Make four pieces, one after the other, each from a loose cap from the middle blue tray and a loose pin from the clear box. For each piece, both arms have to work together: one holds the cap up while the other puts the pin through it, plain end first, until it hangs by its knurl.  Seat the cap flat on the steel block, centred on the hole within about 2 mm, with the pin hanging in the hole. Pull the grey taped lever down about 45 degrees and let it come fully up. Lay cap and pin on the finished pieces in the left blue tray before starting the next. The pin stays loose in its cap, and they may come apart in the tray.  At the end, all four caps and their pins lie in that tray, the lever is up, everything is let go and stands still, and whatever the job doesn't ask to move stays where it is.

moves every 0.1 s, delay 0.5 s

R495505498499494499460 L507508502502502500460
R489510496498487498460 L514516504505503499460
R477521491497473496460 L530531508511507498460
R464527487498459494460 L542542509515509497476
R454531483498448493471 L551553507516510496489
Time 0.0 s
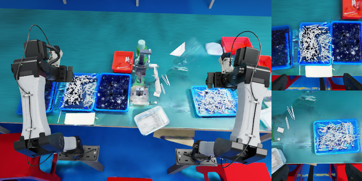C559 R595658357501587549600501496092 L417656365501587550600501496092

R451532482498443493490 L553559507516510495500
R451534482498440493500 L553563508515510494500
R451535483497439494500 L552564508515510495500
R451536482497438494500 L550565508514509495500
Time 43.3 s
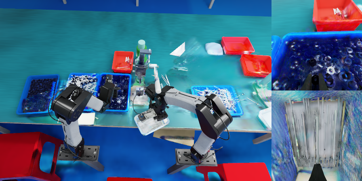C559 R530723341484598489465505594002 L461723396504551586599506492013

R501469495472547525499 L552478479514534515490
R491466493463544519499 L551478478515533513490
R485463491455541515499 L549478477516532512490
R481458493449539511499 L548478474517531511490
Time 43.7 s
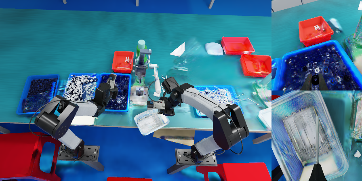C559 R535715344454589496507508599002 L472709389528541587590520462013

R479454501448538509499 L547480472517531510490
R478452504447537506499 L545482470518531510490
R479452504446536504499 L544482468519531509490
R479451506445535502499 L542484465519531509490
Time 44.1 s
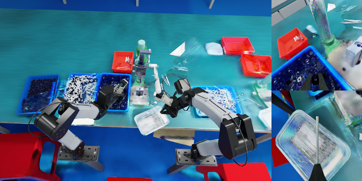C559 R536710340438578492545544578002 L486707382549538578570536438013

R480451507445534500499 L540486463519530509490
R482453510450531499499 L538485466519528507490
R484456511454527499499 L537484468518525505490
R489465510468520500499 L536483477514519503490
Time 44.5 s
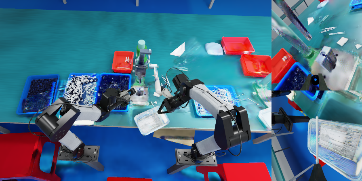C559 R529699338428564474563576513002 L501704371570533564542553426012

R492473509480514502499 L536478485511513500490
R496478507490509502499 L532474495509508498490
R498481507495506503499 L527472501507504496490
R499484506499504503499 L518476505506502496490
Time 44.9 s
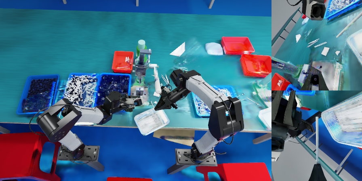C559 R525690338422552465562567460002 L510704361581532550519565426012

R500485506500503503499 L512478506505501497490
R500486506501502503499 L509479506505500497490
R500486506502502504499 L509477506506500496490
R500489505502502503499 L509477505506501496490
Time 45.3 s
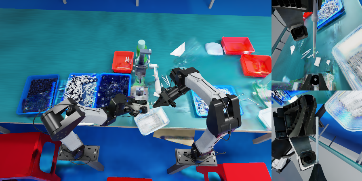C559 R523687339419547465558558443002 L518703355585532542510569428012

R500493503 L509477505505501496490
R500494501 L507480504504501496490
R500496500 L504487501503501497490
R501497499 L502492500
